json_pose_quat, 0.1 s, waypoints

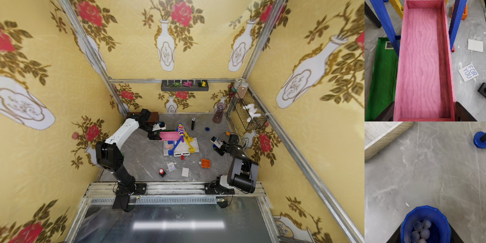R 287 -334 64, 49 31 -81, 72 -66 19, 45. L 318 113 210, 0 -64 -77, -100 -2 2, 69. Camera -134 -53 893, 65 0 -76, 0 -100 -1
{"right": {"position": [0.287, -0.334, 0.064], "rotation": [0.035, -0.860, -0.409, -0.304], "gripper": 0.045}, "left": {"position": [0.318, 0.113, 0.210], "rotation": [0.243, 0.675, -0.656, 0.234], "gripper": 0.069}}

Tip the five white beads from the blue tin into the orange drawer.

{"right": {"position": [0.221, -0.310, 0.073], "rotation": [0.090, -0.814, -0.531, -0.218], "gripper": 0.000}, "left": {"position": [0.328, 0.091, 0.210], "rotation": [0.249, 0.668, -0.655, 0.251], "gripper": 0.029}}
